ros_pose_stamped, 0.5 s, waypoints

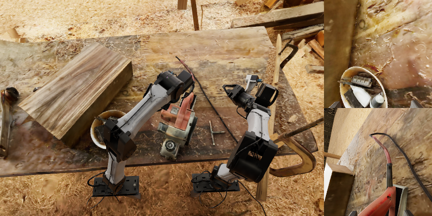R 389 -304 183, 79 47 -39, -7 -57 -82, 45. L 331 45 227, 43 42 -80, -26 -79 -55, 68. Camera -105 10 971, 46 -1 -89, -4 -100 -1
right_pose: {position: {x: 0.3888, y: -0.3044, z: 0.1827}, orientation: {x: -0.802, y: 0.230, z: -0.379, w: 0.400}}
right_gripper: {position: 0.0452}
left_pose: {position: {x: 0.3306, y: 0.0450, z: 0.2273}, orientation: {x: -0.930, y: 0.190, z: -0.178, w: 0.260}}
left_gripper: {position: 0.0683}

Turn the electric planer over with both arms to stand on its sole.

right_pose: {position: {x: 0.3889, y: -0.3043, z: 0.1825}, orientation: {x: -0.802, y: 0.230, z: -0.379, w: 0.400}}
right_gripper: {position: 0.0455}
left_pose: {position: {x: 0.3176, y: 0.0379, z: 0.2358}, orientation: {x: -0.942, y: 0.191, z: -0.178, w: 0.213}}
left_gripper: {position: 0.0677}
